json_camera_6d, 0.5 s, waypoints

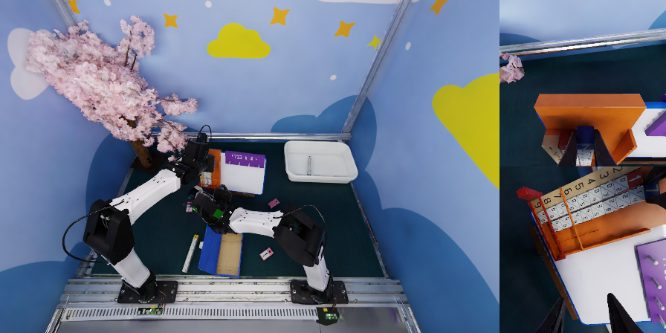R -117 102 880, -3 -44 90, 41 -82 -39, 39. L -177 -34 903, 10 -25 96, 99 12 -7, 15. Camera 894, 1 -63 -78
{"right": {"position": [-0.117, 0.102, 0.880], "rotation": [-0.912, -0.356, -0.202, 0.408, -0.823, -0.394], "gripper": 0.039}, "left": {"position": [-0.177, -0.034, 0.903], "rotation": [0.101, -0.960, -0.261, 0.989, 0.124, -0.075], "gripper": 0.015}}

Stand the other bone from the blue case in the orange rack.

{"right": {"position": [-0.117, 0.102, 0.880], "rotation": [-0.913, -0.355, -0.201, 0.407, -0.824, -0.394], "gripper": 0.041}, "left": {"position": [-0.178, -0.033, 0.901], "rotation": [0.101, -0.960, -0.261, 0.989, 0.124, -0.074], "gripper": 0.036}}
